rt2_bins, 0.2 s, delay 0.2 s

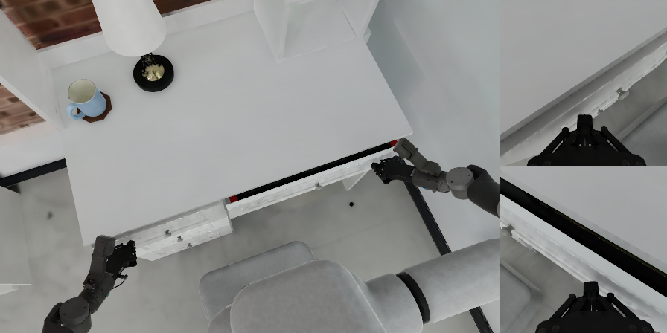R 313 -440 -56, 61 44 -66, 59 -81 0, 0. L 338 325 -57, 61 -46 -65, -59 -81 2, 0. Camera 105 44 1028, 30 -11 -95, -34 -94 0

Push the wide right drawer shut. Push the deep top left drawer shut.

0 136 128 128 128 128 128 255 128 128 128 128 128 128 255
